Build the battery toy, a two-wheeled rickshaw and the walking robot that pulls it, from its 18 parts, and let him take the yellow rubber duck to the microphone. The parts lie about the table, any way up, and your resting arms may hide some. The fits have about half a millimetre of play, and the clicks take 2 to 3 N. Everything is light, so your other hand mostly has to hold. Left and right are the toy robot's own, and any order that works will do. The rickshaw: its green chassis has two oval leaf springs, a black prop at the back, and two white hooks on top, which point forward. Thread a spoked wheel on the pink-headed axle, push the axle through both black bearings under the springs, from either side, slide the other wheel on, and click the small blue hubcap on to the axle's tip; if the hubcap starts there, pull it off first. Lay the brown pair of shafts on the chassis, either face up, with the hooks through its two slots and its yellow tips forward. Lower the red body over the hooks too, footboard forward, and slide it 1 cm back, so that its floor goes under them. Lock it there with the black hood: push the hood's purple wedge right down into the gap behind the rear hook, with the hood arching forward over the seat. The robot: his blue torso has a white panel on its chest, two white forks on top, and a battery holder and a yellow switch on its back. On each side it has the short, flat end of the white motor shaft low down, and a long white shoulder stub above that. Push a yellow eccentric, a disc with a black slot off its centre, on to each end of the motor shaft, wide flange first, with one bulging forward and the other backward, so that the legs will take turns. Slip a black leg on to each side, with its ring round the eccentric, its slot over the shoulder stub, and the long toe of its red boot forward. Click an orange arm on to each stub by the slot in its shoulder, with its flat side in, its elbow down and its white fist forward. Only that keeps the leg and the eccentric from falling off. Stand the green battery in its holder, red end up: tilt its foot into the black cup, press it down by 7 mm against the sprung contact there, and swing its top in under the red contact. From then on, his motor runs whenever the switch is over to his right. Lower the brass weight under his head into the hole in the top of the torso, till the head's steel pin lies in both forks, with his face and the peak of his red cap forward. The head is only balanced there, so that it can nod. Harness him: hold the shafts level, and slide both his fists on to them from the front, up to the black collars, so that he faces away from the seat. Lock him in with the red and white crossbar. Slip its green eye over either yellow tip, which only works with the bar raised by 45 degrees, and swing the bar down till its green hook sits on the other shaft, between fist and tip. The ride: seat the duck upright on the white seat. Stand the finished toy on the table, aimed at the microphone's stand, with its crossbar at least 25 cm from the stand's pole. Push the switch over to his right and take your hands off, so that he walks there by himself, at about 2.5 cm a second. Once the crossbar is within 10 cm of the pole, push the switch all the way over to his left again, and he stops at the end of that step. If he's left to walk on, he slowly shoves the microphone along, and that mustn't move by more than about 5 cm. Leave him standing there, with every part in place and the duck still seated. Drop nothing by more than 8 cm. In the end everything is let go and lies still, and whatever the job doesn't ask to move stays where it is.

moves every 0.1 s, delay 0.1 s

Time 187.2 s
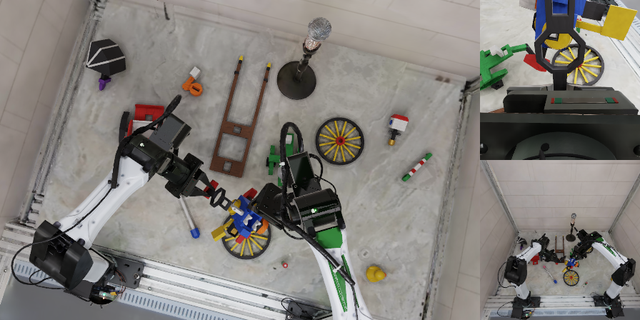C582 R509728256449586494424458549032 L482745265567563460444507418015

L507502502
L505502505
L503502505
L503502505
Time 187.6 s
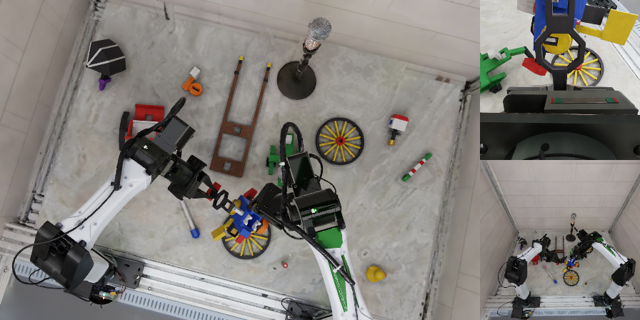C582 R509728256449586494424458549032 L483745264566563459443507418015

L503502505
L503502505
L503502505
L503502505
L502502504
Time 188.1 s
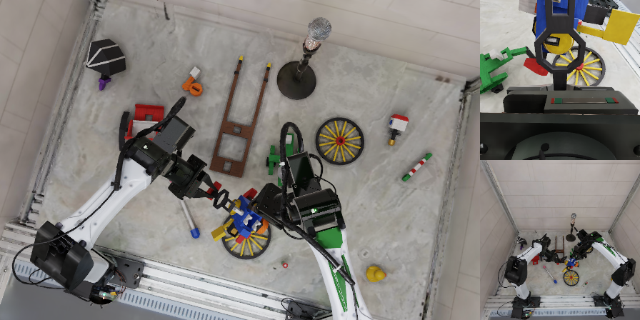C582 R509728256449586494424458549032 L483745265567563460443508418015

L501502503
L500503503
L500503502
L500503502
L500503502
L500503502
L500503502
L500503502
L500503502
L500502502
L500502502
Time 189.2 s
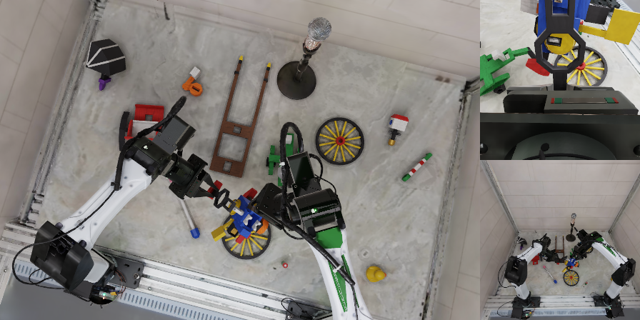C582 R509728256449586494424458549032 L484745265567563460443509418015

L500502501
L500502501
L500502501
L500502501
L500502501
L502503500
L503503499
L504504497499501500490
L505505496
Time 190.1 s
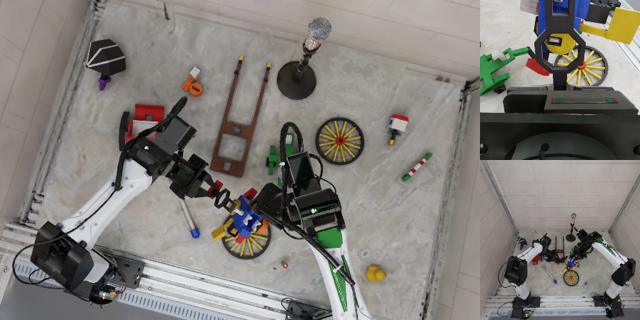C582 R509728256449586494424458549032 L484745265567563461443510419015

L506507495
L507508495
L506509495
L506509495
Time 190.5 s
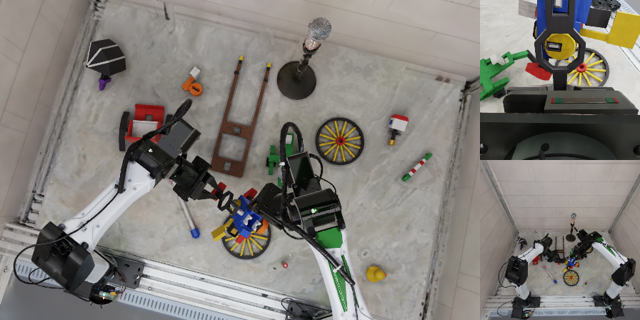C582 R509728256449586494424458549032 L486746264567563460442510419015

L506510495
L506510495
L504509497
L501507499
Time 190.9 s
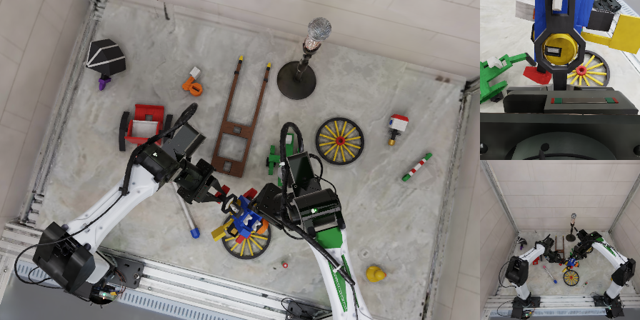C582 R509728256449586494424458549032 L489747262567563460442510419015

L500507500
L499507499
L499507499
L498507499
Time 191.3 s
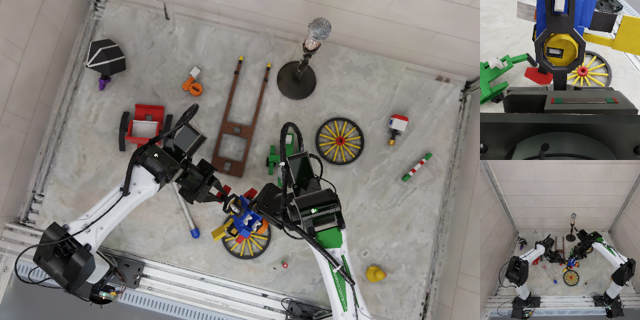C582 R509728256449586494424458549032 L489747262567562460442511419015

L498506499
L498506499
L498506499
L498506499
L498506499
L498506499
L499505499
L499502499
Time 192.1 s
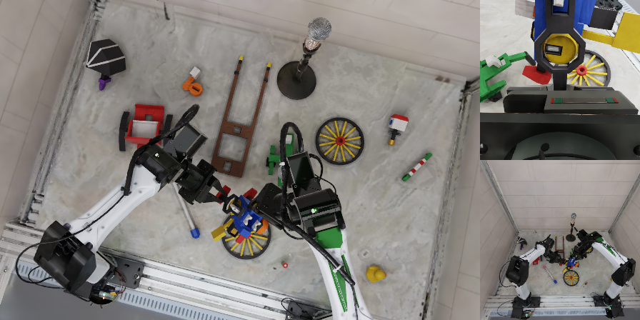C582 R509728256449586494424458549032 L489748262567563459442509419015

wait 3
L501500500
L502501499
L504502498
L505502498
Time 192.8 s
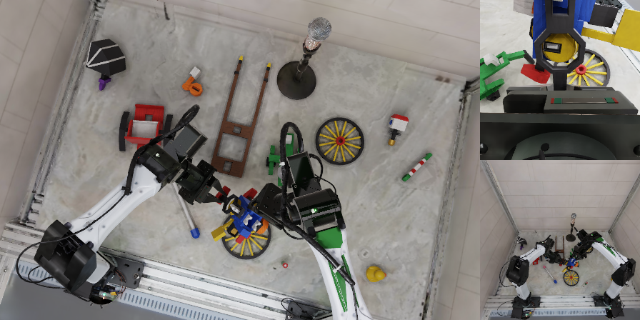C582 R509728256449586494424458549032 L489749262566563459442508419015

L506502497
L507503496
L506503497
L504502498
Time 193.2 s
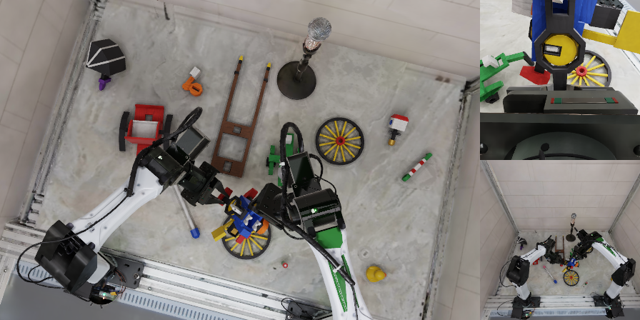C582 R509728256449586494424458549032 L490750261566563459442508419015

L502500499
hold
hold
L500500500500500500514
L499500501500500500506
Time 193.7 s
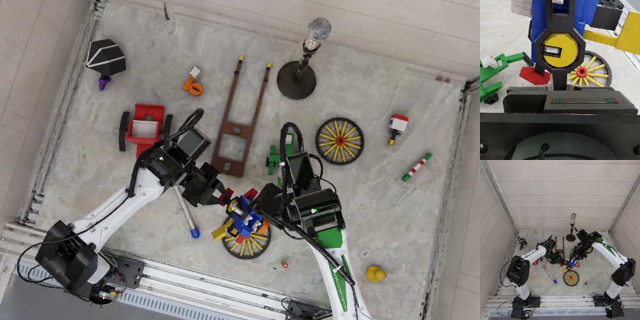C582 R509728256449586494424458549032 L491750261566563459442508419016

L498498502500500500518
L496497503500500500511
L489493507500500500509
L483489510
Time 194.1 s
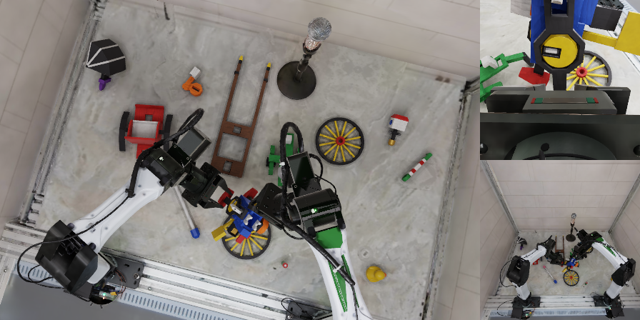C582 R509728257449586494424458549032 L491750261566563459442508419034

L477489524508503502500
L475490533515506504500
L479500541525511509500
L481511545531513513500
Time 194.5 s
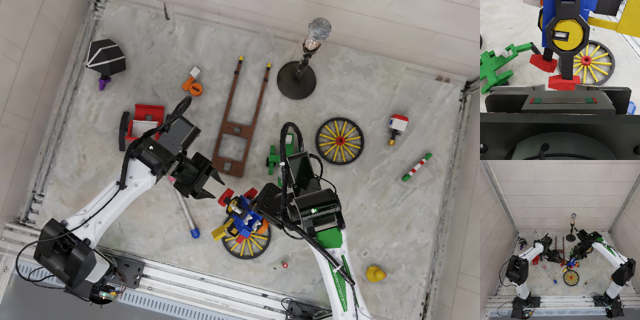C582 R509728257449586494424458549032 L485747269565567464442514420035

L482518548535515517506
L482521552537515519506
L482519557539514520506
L484518561541514521500
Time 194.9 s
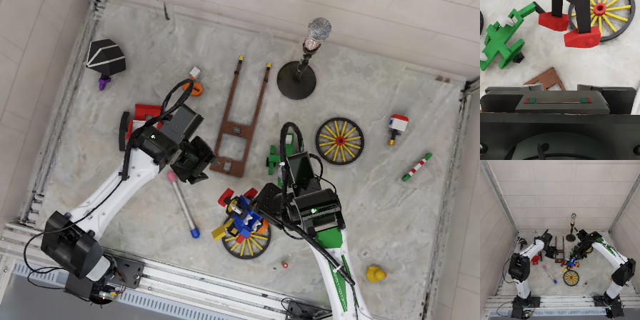C582 R509728257449586494424458549032 L481753282550584481430527434041

L485516565542514522500
L487514568542514523500
L488513571542513524505
L488511574542512525505
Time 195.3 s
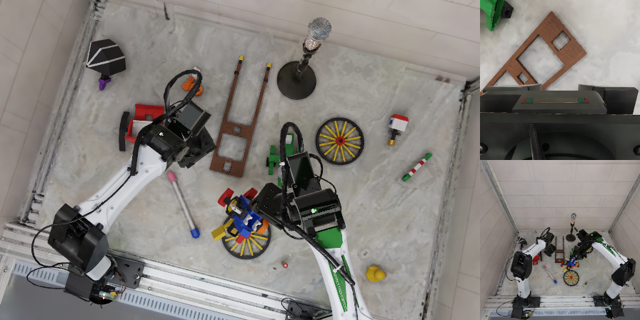C582 R509728257449586494424458549032 L477760296530595507417530453044

L488509576541510527505
L487509576540508529500
L487508573538506530500
L487504571537504530500
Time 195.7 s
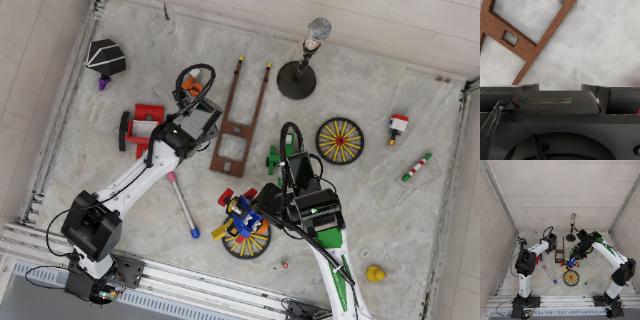C582 R509728256449586494424458549032 L474768314508593536406520471050

L489499565532503525500
L490496559527501520500
L493493550520500513500
L496492541515500507500
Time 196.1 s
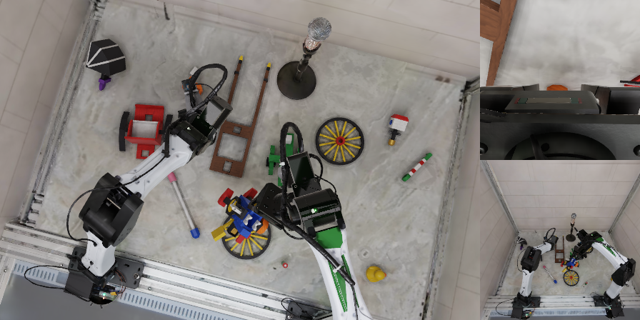C582 R509728256449586494424458549032 L471776327490582556403503478050

L496490530511500504500
L495488522509499503500
L497487517507499502500
L498488514506499502500
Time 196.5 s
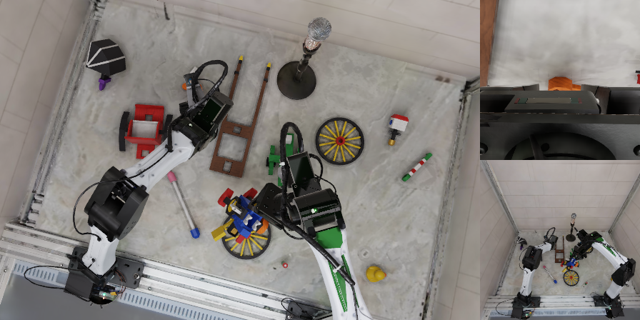C582 R509728256449586494424458549032 L471777333488578562402501479050

L498489513506499502500
L498490513506499502500
L498490512505500502500
L497491512505500502500
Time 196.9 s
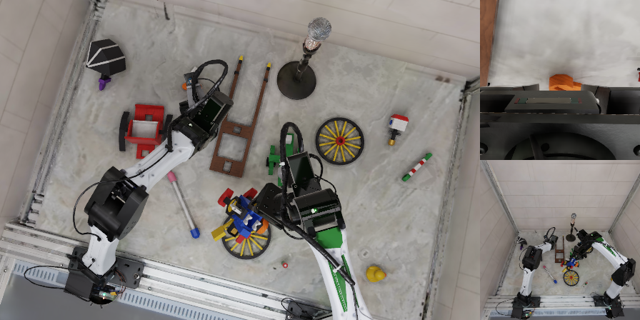C582 R509728256449586494424458549032 L471776333488577562402502479050

L497491511505499502500
L497491511505499502500
L497491511504499502500
L497492511504499502500
L497491511504499502500
L497492511504499502500
L497492511504499502500
L497492510504499502500
L497492510504499502500
L497491511504499502500
L497492510504499502500
L497491510504499502500
L497492510504499502500
L497491510504499502500
L497492510504499502500
L496492510504499502500
L497492510504499502500
L497492510504499502500
L497491510504499502500
L497492510504499502500
L497492510504499502500
L497492510504499502500
L497492510504499502500
L497491510504499502500
